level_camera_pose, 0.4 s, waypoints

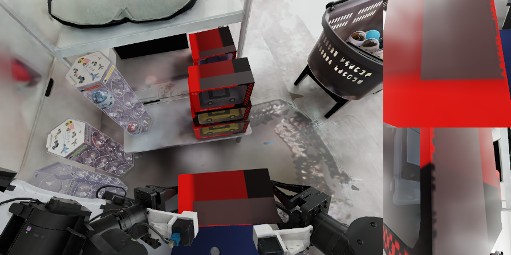R 120 423 23, -53 59 61, -2 -72 69, 50. L -88 427 12, 60 72 36, 3 42 -91, 50. Camera 916, -12 90 41, 99 13 0
R530606256447559561498428569050 L478607253560572536503542409050

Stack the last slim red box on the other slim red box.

R524584269434551555495424565051 L492585266569565532503542409050
